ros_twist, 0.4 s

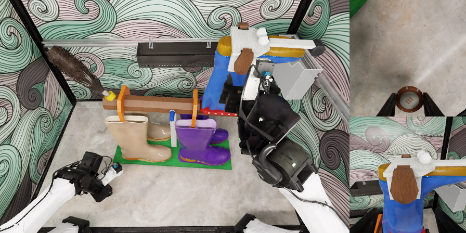R 274 -234 554, 99 -13 6, -12 -99 -3, 81. L 172 238 54, 18 -17 -97, -70 -71 -1, 38. Camera -127 -56 888, 64 1 -77, 0 -100 -1

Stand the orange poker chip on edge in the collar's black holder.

right_twist: {linear: {x: 0.000, y: 0.000, z: 0.000}, angular: {x: 0.00, y: 0.00, z: 0.00}}
right_gripper: {position: 0.081}
left_twist: {linear: {x: 0.001, y: -0.001, z: 0.000}, angular: {x: 0.00, y: 0.00, z: 0.00}}
left_gripper: {position: 0.036}
